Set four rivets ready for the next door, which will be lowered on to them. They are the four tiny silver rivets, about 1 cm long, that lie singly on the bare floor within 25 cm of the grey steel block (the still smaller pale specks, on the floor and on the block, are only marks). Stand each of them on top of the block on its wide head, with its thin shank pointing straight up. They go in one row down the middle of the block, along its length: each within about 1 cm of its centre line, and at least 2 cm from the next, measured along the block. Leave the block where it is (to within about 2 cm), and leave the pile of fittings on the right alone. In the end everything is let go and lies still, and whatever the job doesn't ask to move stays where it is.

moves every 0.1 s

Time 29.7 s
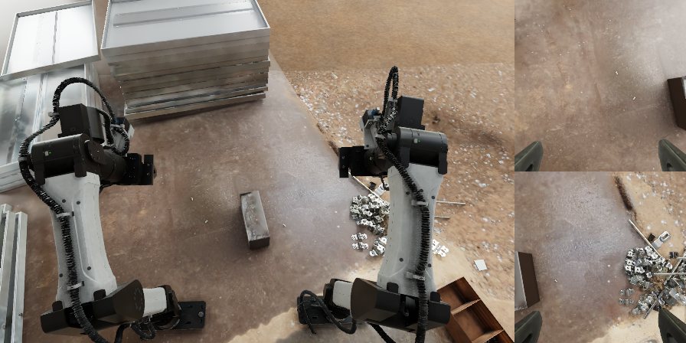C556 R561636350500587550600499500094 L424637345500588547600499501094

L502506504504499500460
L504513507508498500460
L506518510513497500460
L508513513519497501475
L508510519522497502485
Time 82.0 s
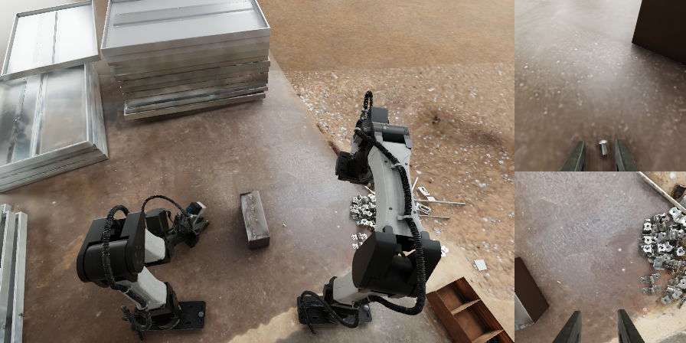C556 R560662356497597525597509477029 L453717350557554562573501432024

L501503496498500500476
L501503496498500500476
L500503498498500500492
L500503498
L500503498
L500503498
L500503498
L500503498
L500503498
L500502498
L500502498
L500502498
L500503498
L500503498
L501498498
L501494498
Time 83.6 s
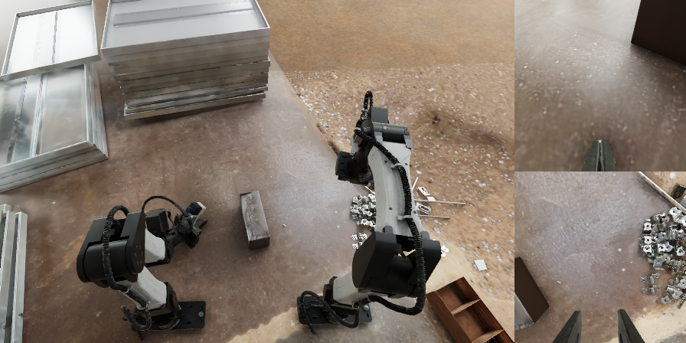C556 R560662356497597525597509477029 L453717349557554562573501432002

L503489498498502504499
L505484499500505507499
L506479503502508511499
L504475508506509514499
L504469514509511516499
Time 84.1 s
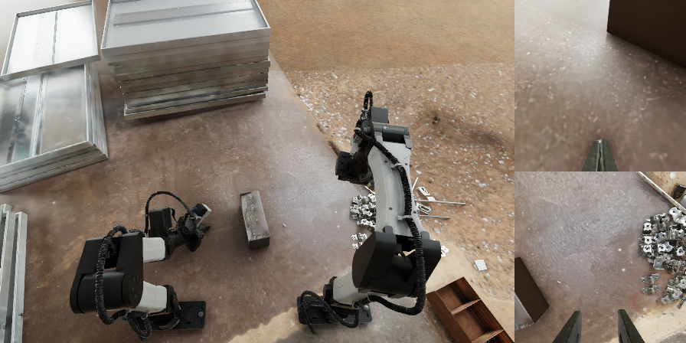C556 R560662356497597525597509477029 L457716344558564551568497427002

L504466516511512517499
L506464516511514519499
L508462515512515521499
L510461514512517522499
L510460514512517523499
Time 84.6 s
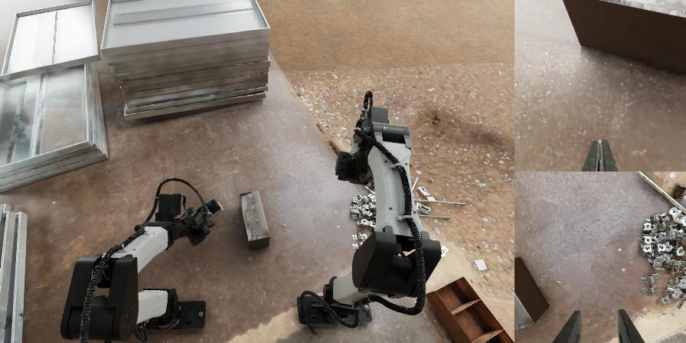C556 R560662356497597525597509477029 L462708343552576539551509414002

L510460514512517523499
L511459513512518523499
L512459513513518523499
L512459514513518522499
L513461514513517522499
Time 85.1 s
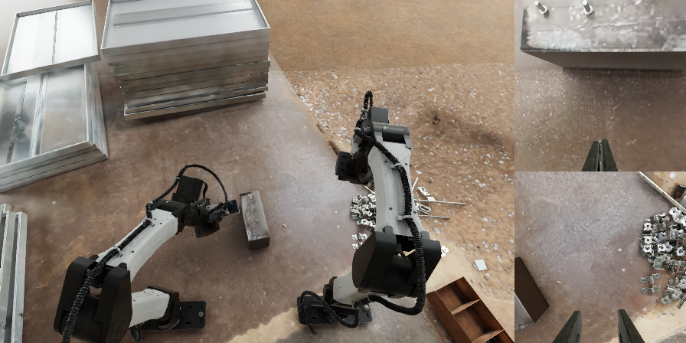C556 R560662356497597525597509477029 L469699342539588528524520405002

L514462514512517521499
L515466514510517522499
L516467514510517521499
L517467513510517521499
L518467513510517520499
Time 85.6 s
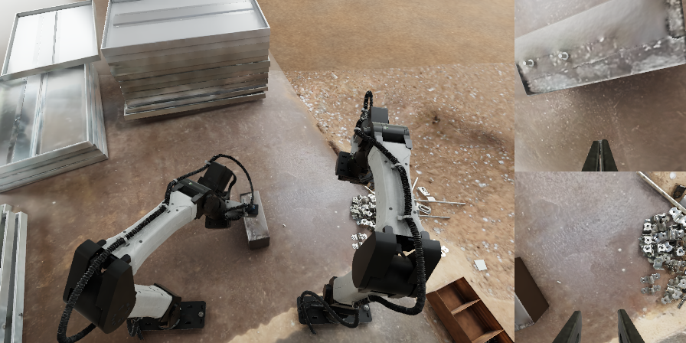C556 R560662356497597525597509477029 L477691341520595522493524403002

L519468513510517520499
L520470513510517520499
L521473511510517520499
L522475511510517519499
L523480511509517519499
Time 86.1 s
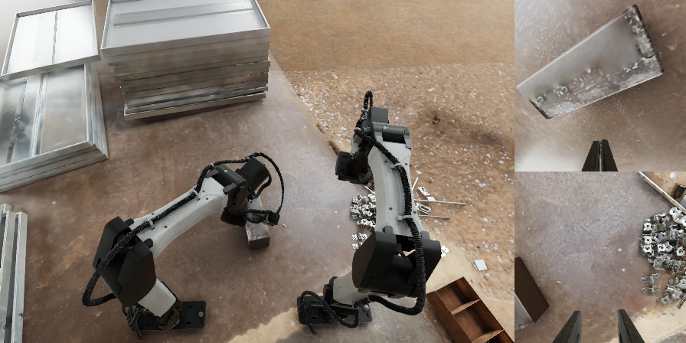C556 R560662356497597525597509477029 L486685340499598520465518408002

L524483511509517519499
L523492511508517519499
L521499511508517518499
L515505512508517517499
L511505514508516515499
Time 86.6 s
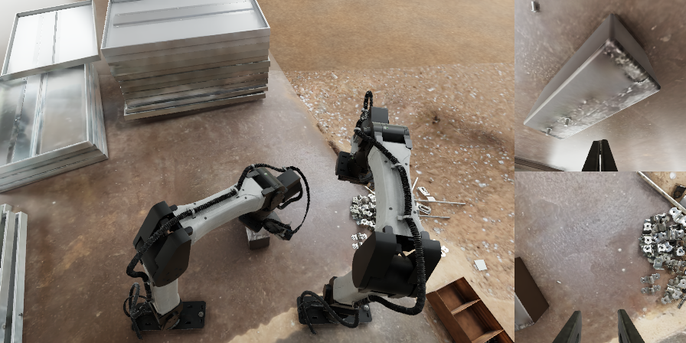C556 R560662356497597525597509477029 L493690339477595521443505418002

L509501515508514511499
L510498517509512508499
L510497516508511505499
L510497516508509504499
L510497515507509503499
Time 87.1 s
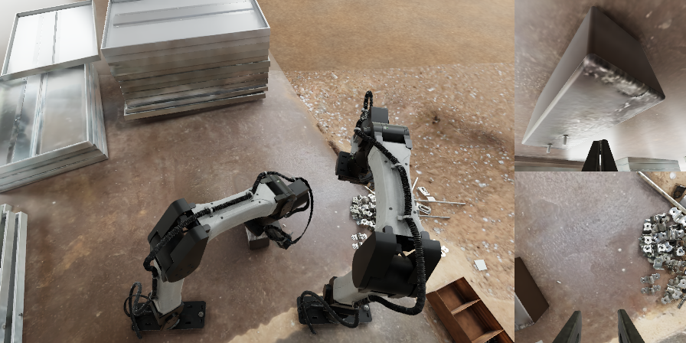C556 R560662356497597525597509477029 L493694339467591525433496425002

L510497515507508502499
L511498514507507501499
L511499514507506501499
L511498514507505499499
L511496514507505498499
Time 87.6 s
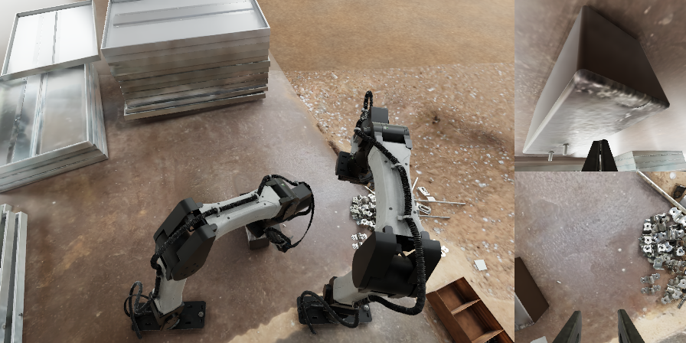C556 R560662356497597525597509477029 L493696339464589526430493428002

L511494514507504497499
L511494514507504497499
L511494514507503497499
L511494514507503497499
L510495512506503496499
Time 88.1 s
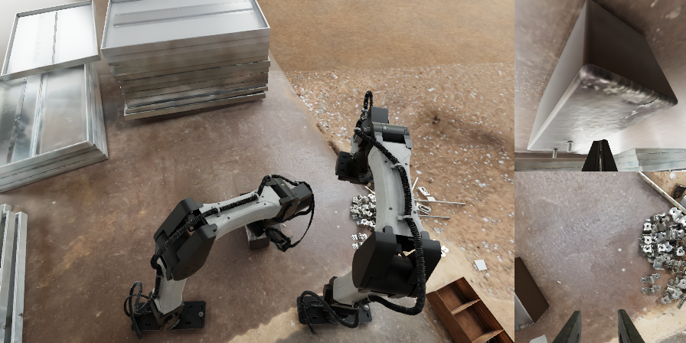C556 R560662356497597525597509477029 L494696341464589529429494430002

L509495509505502497499
L507496506503501497499
L505496504
L503497502
L501497501
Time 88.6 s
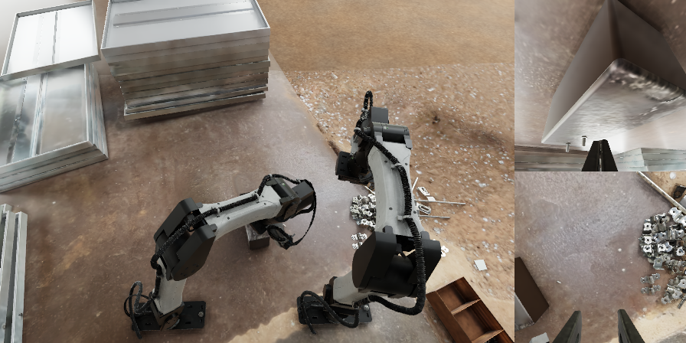C556 R560662356497597525597509477029 L496695343467588533428498431002

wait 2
L499501500
L499504499
L499506499
L499508499
L498510498
L497512498
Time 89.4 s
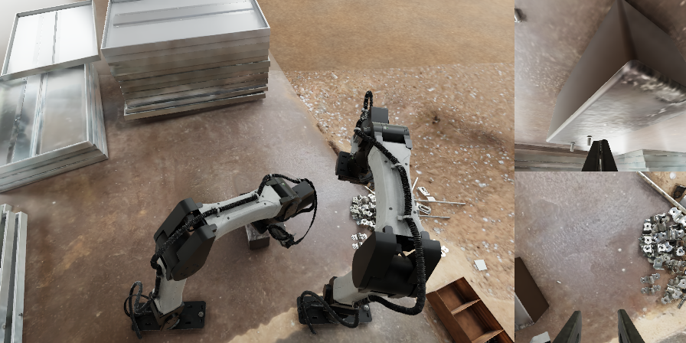C556 R560662356497597525597509477029 L497695343468589534428501431002

L495512497
L495511496
L494510496498499502499
L494509496498499502499
L494509496498499502499
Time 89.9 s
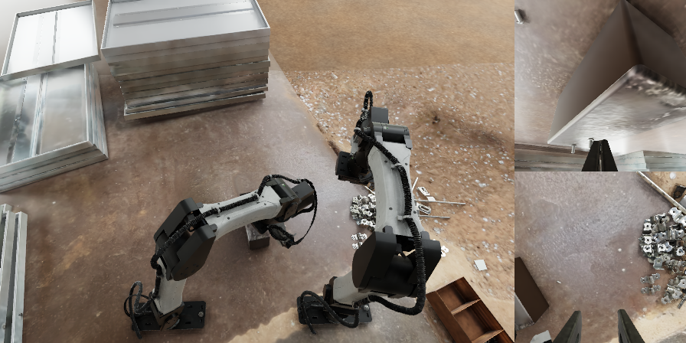C556 R560662356497597525597509477029 L497696344469589534428502431002

L494509496498499503499
L495508497
L497506498
L498504498
L499502499
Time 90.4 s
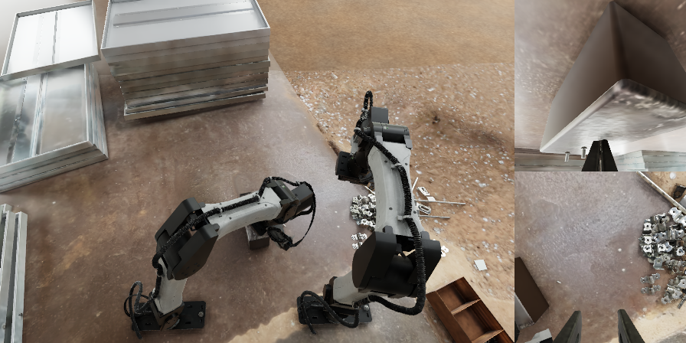C556 R560662356497597525597509477029 L496698343467588533428499431002

hold
hold
L500501500500500500514
L500501500500500500507
L500501500500500500510
L500499500
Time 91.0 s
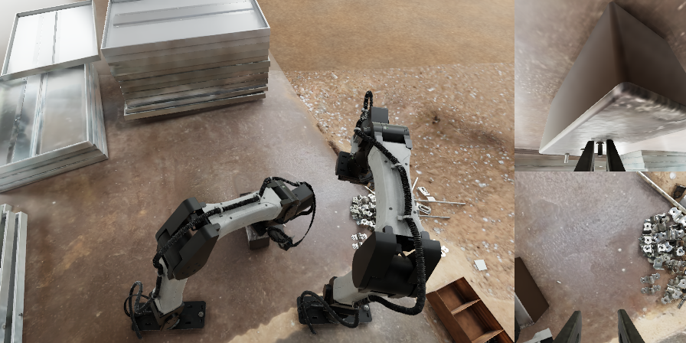C556 R560662356497597525597509477029 L496698343466588533428498431012

R496504505503498499500 L499494500500500499510
R492509509506496498500 L499489500500499499507
R486515514511493497500 L497479500501496497500
R481519518516491496500 L494468501502492495500
R481517522519490496500 L485457502502490493509
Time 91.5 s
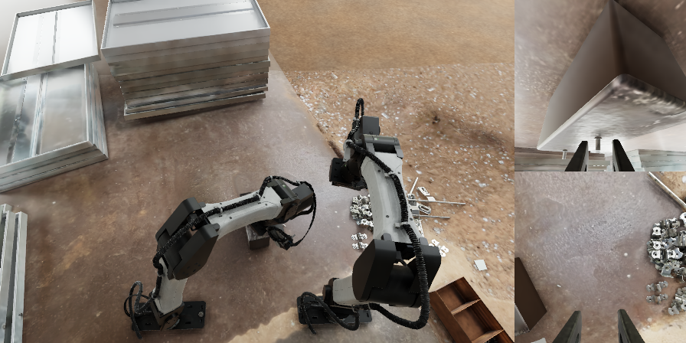C556 R556668356497595531598509483029 L496696343466588532430499429022

R483514524521490496500 L478449502503489492509
R488507525519492496500 L474451502502490492505
R489506523518492497500 L469453502502490492500
R488506522518492497500 L465459501502491492500
R487509519517491497500 L459462500501491492500
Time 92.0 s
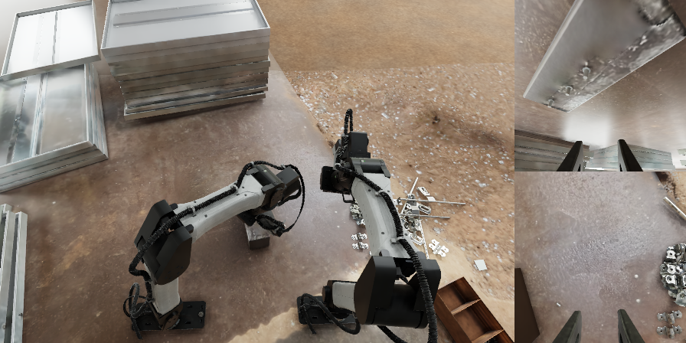C556 R552674359496589545599509492029 L486684345467589532440506420028

R489504517514492497500 L468471497500494494500
R489502517515492498500 L466476496500495495500
R487503516516492498500 L464480497499496495500
R484507514516491498500 L456479498500494494500
R487503514513492498500 L468479499501496494500
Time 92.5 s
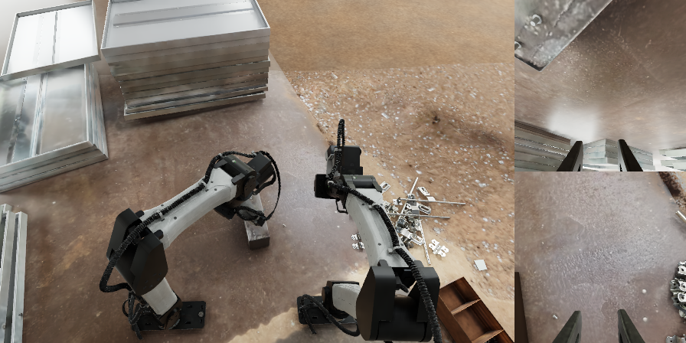C556 R549679361494584554600508500029 L471678347467590529450510414028

R487501515515492499500 L470480498501498493500
R486501514516492499500 L467482498501498493500
R483505511516490500500 L458482500501496493500
R485501512514491500500 L470482501502498493500
R485499512515491501500 L474483502503499493500
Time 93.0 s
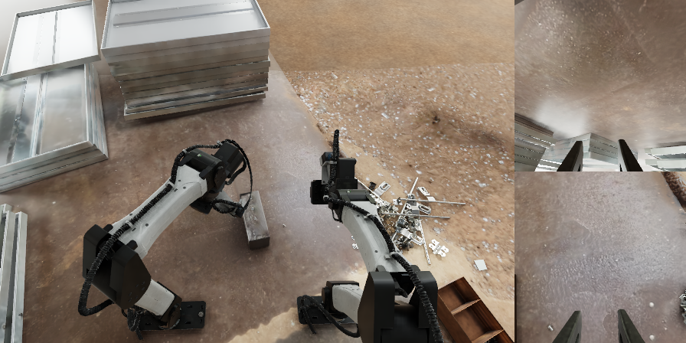C556 R546684362492578562600506506029 L456674347468591527458512410028

R483499512516490501500 L472485502503499493500
R480502509516489501500 L463484503503497492500
R483499510514490501500 L473483503505498492500
R483497510514490501500 L475483504505499492500
R483497510516490502500 L474484504505500492500
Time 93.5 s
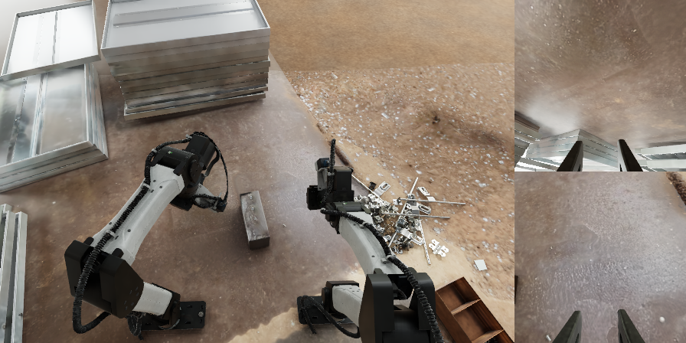C556 R543688362487572568599506513029 L443671348470592524466513407028

R480501507516489502500 L466483506505498492500
R482498507514490501500 L475484505506499493500
R482495508514489502500 L477482505507500493500
R483494508516489502500 L475480507508500492500
R481499504516488502500 L466478508508498492500
